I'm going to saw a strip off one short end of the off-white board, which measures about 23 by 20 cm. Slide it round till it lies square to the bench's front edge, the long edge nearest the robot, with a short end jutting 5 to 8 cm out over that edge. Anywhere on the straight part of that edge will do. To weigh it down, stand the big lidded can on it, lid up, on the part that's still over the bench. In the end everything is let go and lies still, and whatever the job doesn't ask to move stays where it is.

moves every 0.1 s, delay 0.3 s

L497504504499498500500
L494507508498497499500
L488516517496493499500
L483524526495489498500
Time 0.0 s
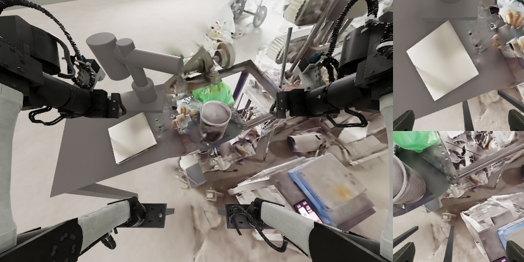C559 R568576313503588548600499496094 L430578313497591542600504499094

L483519523497490499500
L480521525497488499500
L478521526497487500500
L474525531495485500500
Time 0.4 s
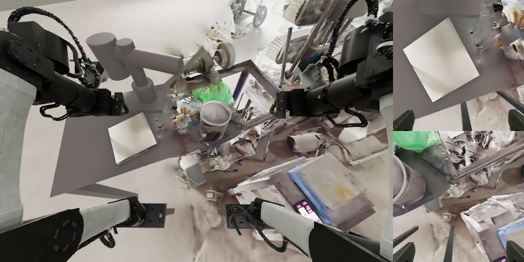C559 R568576313503588548600499496094 L428584319498593536600501503094

L479519524497488500500
L477516525498487500500
L476512527499486501500
L473516533498484501500
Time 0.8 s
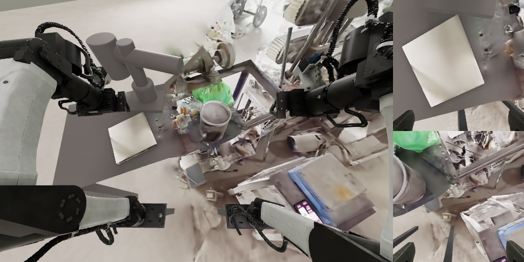C559 R568576313503588548600499496094 L424592325497595530599500512094

L478514527498487501500
L478516525497487501500
L476515525497486501500
L472518530497485501500
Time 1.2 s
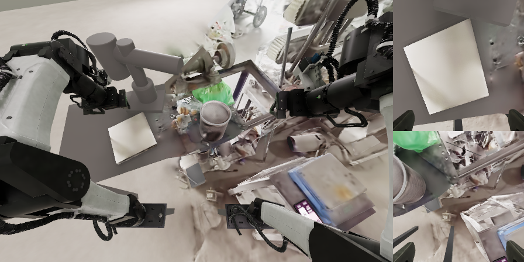C559 R568576313503588548600499496094 L419598332495597524597499523094

L477517522496487500500
L478519521495487500500
L477518522495486500500
L474522525494485500500
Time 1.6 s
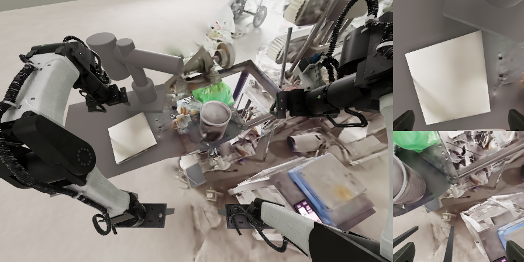C559 R568576313503588548600499496094 L414605340494598520594499533094

L480521513493488500500
L482526508491488499500
L482527508491488499500
L480528514492488499500
